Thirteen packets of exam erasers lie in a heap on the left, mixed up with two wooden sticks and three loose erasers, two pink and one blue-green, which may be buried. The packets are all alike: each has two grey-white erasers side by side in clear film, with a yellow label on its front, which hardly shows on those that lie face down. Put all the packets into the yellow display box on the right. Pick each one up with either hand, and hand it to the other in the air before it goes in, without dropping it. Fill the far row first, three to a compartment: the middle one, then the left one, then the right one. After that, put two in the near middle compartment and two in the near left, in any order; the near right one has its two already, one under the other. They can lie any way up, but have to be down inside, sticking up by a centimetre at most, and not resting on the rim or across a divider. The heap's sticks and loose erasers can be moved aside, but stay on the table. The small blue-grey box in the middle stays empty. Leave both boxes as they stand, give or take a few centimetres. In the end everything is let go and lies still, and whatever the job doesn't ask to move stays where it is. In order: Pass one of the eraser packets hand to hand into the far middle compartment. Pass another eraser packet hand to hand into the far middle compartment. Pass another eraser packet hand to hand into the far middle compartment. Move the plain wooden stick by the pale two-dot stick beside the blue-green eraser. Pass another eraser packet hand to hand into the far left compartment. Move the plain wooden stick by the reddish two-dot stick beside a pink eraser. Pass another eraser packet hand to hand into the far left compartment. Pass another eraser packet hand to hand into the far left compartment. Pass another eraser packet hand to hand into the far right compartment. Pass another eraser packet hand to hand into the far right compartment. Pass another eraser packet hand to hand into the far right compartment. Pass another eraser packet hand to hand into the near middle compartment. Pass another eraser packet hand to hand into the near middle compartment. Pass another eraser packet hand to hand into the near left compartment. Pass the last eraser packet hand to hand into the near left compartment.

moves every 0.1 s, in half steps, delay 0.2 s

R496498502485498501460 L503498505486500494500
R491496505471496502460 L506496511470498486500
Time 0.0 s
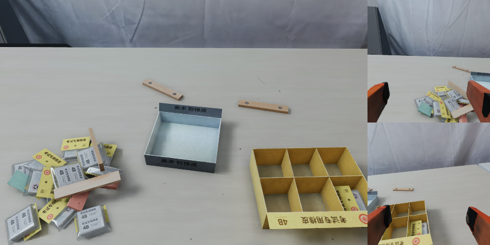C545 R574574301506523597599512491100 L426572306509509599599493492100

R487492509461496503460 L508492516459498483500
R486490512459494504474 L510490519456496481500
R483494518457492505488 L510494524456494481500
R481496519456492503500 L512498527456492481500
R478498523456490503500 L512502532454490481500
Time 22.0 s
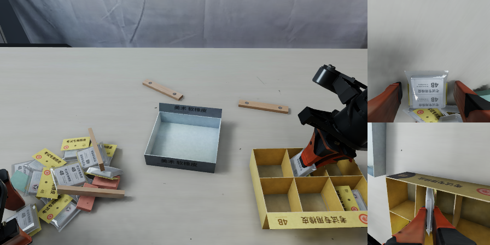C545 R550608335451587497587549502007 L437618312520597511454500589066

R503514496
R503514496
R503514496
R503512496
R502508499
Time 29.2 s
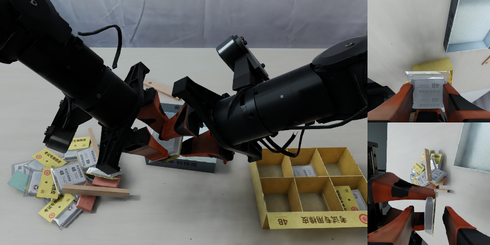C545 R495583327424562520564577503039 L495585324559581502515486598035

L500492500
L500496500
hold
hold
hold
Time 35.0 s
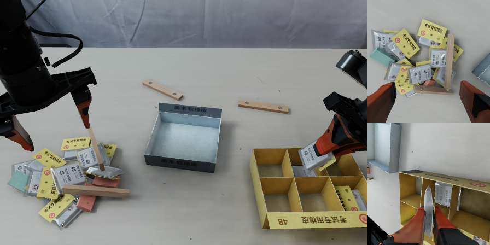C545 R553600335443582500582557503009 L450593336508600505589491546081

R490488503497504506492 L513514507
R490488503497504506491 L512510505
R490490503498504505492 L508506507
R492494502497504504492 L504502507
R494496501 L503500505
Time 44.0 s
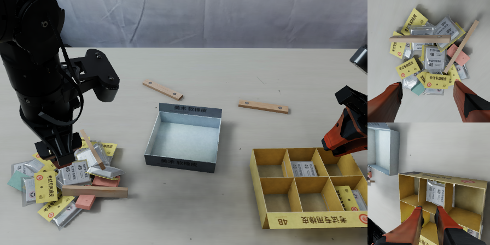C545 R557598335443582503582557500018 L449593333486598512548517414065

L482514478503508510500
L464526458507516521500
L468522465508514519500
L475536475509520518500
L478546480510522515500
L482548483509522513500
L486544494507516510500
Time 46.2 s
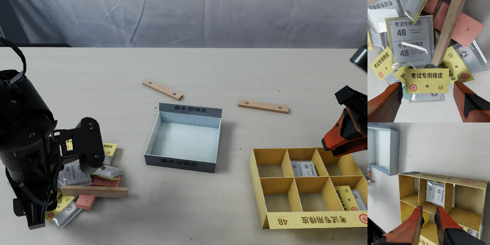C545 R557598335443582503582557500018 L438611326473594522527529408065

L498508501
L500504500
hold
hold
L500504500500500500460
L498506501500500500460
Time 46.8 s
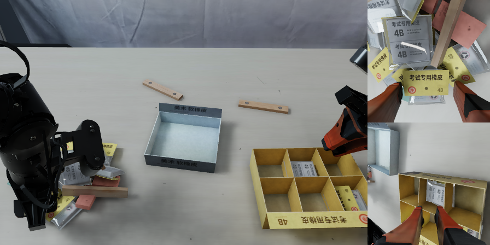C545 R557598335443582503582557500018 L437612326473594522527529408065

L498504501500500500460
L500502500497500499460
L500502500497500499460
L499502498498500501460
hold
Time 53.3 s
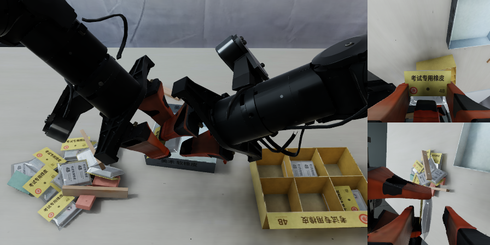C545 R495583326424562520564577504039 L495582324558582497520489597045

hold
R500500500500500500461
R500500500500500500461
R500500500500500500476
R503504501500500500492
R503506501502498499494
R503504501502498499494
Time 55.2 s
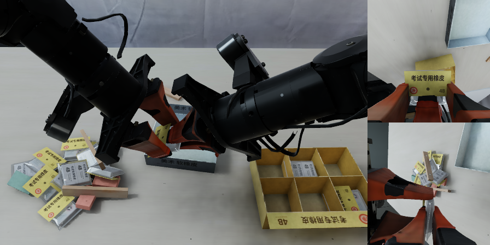C545 R495583327424561521563578503006 L496582324558581498520488597047

R536478495493504504494 L441504522512510510511
R536476495493506504493 L441504522512510510500
R550476496494504501493 L441504522516514512500
R565482499492502498493 L444504523519518515500
R572484500492500498493 L447504524520520517500
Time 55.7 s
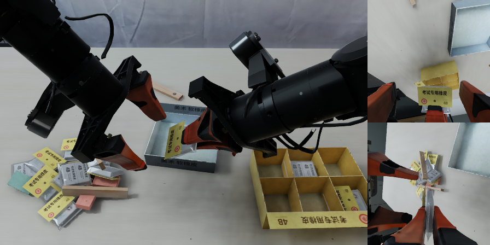C545 R501582327425563520565575508008 L488583324554584495526489596081

R576492503493500495493 L443504528523522517500
R577496504492500493493 L442502531523524517500
R572498507494500492493 L443502530523524517500
R574502511494498492493 L444504532521524518500
R575506517494498492493 L443506533519526519500
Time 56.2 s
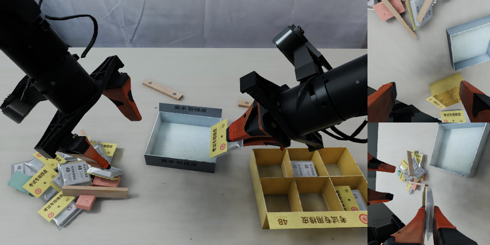C545 R517582327428568517569572508008 L476586327544590496542483589081

R572510516494500492493 L447508533519524519500
R573516518491500491493 L449512532517524520500
R573520518488500490493 L449516532516526521500
R568522518488500490493 L452516530515524519500
R566526517487502489493 L457516530513524520500
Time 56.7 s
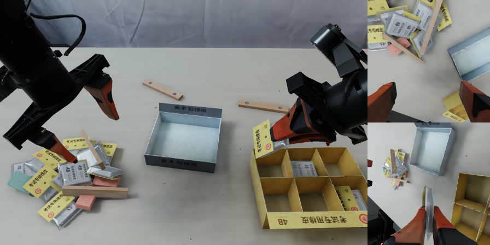C545 R533586330433573513575566510008 L465588330532595499560481578081

R560528518485502490493 L464514526513524520500
R552524517486504491493 L470512525512522518500
R542520514487504493493 L476510524510518515500
R530518509487504493493 L483508523509516513500
R522516507488504495493 L490508519508514511500
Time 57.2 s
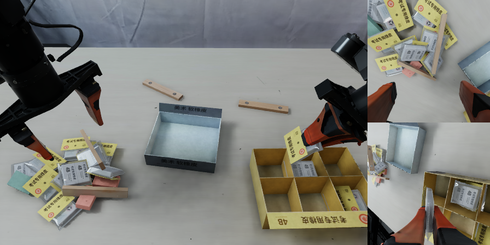C545 R547592334440580506580560508008 L457591332520598500574485566081

R517514507488506495493 L493506517508514511500
R513510507487508498493 L498506517509512509500
R511508508487510498493 L500504518508510507500
R510508506489510497493 L500504518508510507500
R510508506489510497493 L500506516506510508500
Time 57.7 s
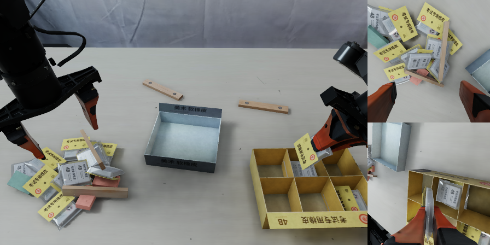C545 R551597334444583501583556507008 L454593333513599500580489559081

R510508506489508497493 L500506516508510507500
R506504506490510498493 L502504517507508505500
R503498505494510501493 L502502517506506503500
R500496504494510501493 L504500516507504501500
R498494505495510503493 L505500518507502501500
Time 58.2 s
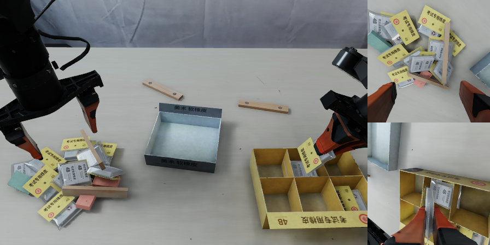C545 R553599335446584498584554505008 L453594333509600500583492555081

R497494504495510503493 L505500518507502501500
R497494504495510503493 L504500516
R497494504496508502493 L504500512
R497496504 L501498506
R499496503
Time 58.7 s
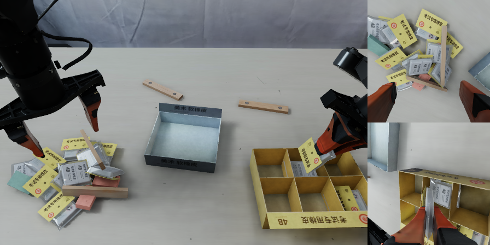C545 R553599335446584498584554503008 L454594334509600502584491554081

hold
hold
hold
hold
R498508501 L507510521498500496460
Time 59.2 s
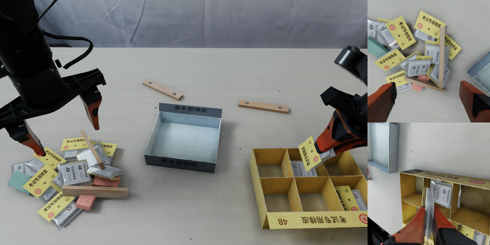C545 R553599335446584498584554501008 L454594335509600503584491554081

R500518500 L516522543497502495460
R497524499 L516542543491502496462
R497528499 L514550531486502496481
R499526498 L508544516486500496493
R497524499 L505538504489498497500
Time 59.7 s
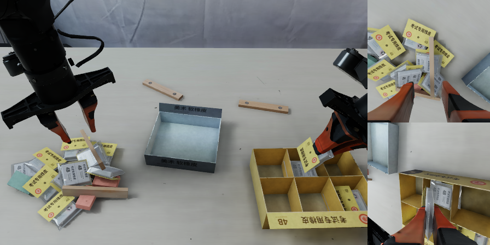C545 R553600335445584498584555500008 L456598341509600501585491552032

R495522498 L504532498492498498500
R493520499 L504528498493498499500
R493518499 L502522499
R495516498 L501518497
R495514498 L502516499
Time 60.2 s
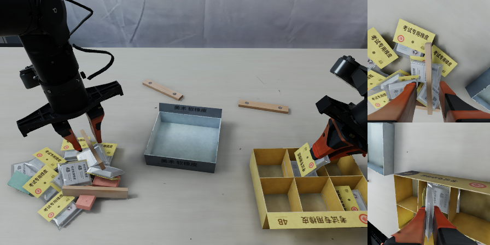C545 R553603335445584499584555500008 L457606342510599495585494552028

R492514498 L504518498496498497500
R492514498 L502522495495498498500
R492514498 L502522492495498498500
R494512497 L501516493
R496512497 L501512493
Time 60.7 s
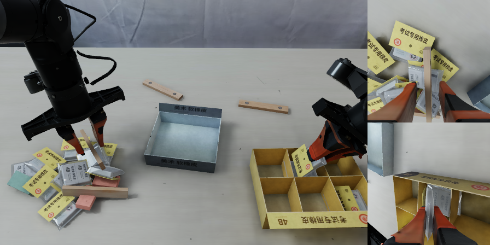C545 R552604335445584499584555500008 L457609343509599494585495552028

R496510497 L500508491
R496510497 L502506490
R496510497 L502506490
R499508498 L500506491
R499504498 L501504493
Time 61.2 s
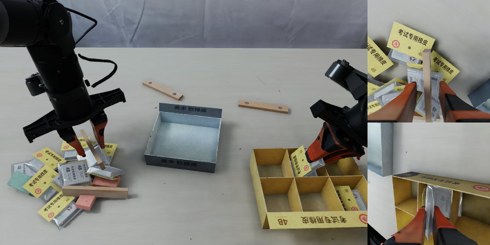C545 R551605335445584499584555500008 L458610343510599494585495552028

L500502496
hold
hold
R500498500500500500514 L498500501498500501472
R503498501500500500511 L500500500498500501472
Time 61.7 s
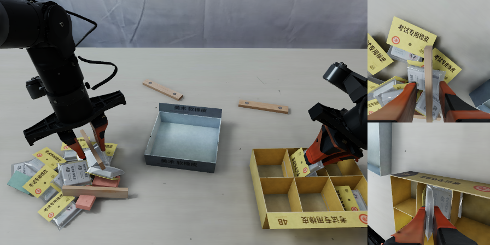C545 R551606335446584499584554501008 L458611342510599493585495552028

R509486500500500500507 L500500500500500500487
R516474500 L499498503500500500493
R522464499502500499500 L499498503500500500493
R525456500504502495500 L501498502500500500493
R523458501504502495500
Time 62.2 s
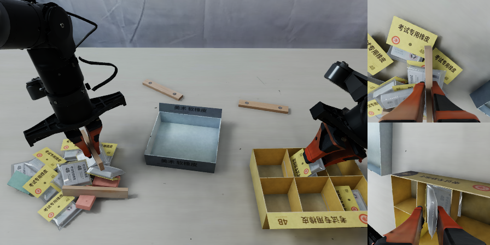C545 R552605335445584499584555500018 L458611342510599493585495552008

R521464500504504495500
R518470500
R517474498
R517476498503502496500
R517474498
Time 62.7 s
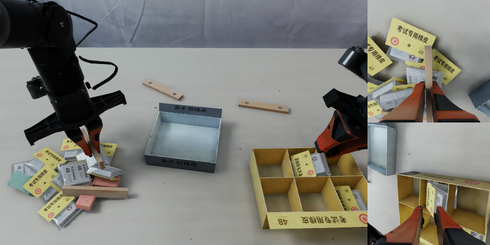C545 R555599335447585502585553501018 L458611342510599493585495552008

R515474499503502496500
R512480498
R509486500
R509490500
R509490500
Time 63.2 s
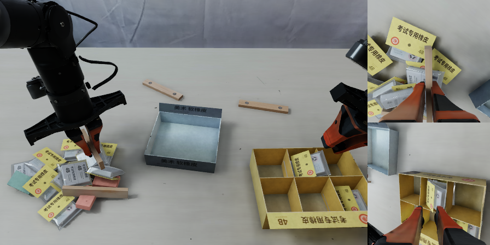C545 R556596335448585504585552501018 L458611342510599493585495552008

R509490500
R506490499
R504492500
R504494498
hold
hold
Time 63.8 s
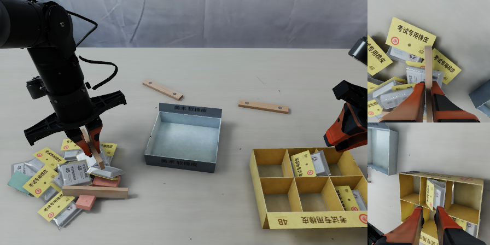C545 R557595335448586504586552500018 L458611342510599493585495552008

hold
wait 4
R498500501494500485482
R498500501489498470482
R495506498487498459495
R491512496489498454500
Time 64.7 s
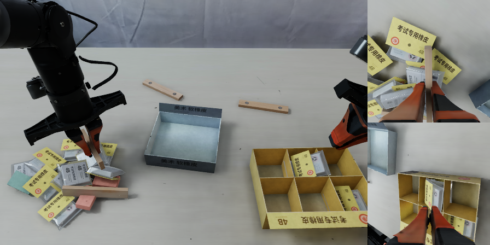C545 R558595335452588503588548499003 L458611342510599493585495552007

R487522498495498453500
R488530502504498452500
R486550508508498468500
R486566508507500483500
R488564504503500494500
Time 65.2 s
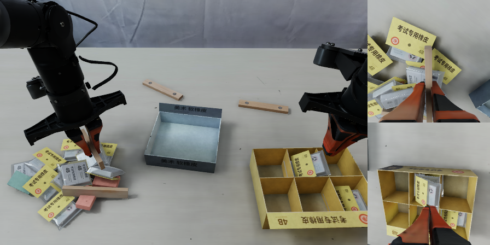C545 R556598334482598496598518501000 L458611342510599493585495552007

R488558502
R488546502
R485538501
R487528500
R492526498
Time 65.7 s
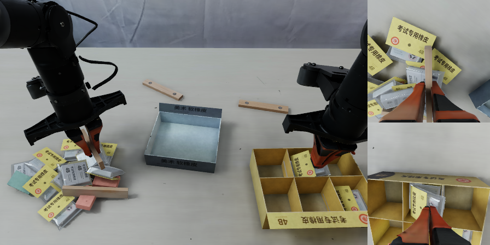C545 R554606335486599499599514502000 L458611342510599493585495552007

R496502497
R496478497
R504458498496500514500
R512442498494502528500
R515450499499500541500
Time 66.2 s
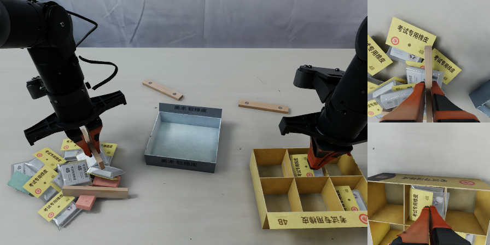C545 R553606335486599498599514501000 L458611342510599493585495552007

R508462498503498548500
R499480498504496534500
R495492498503496519500
R493500495499496507500
R493504495
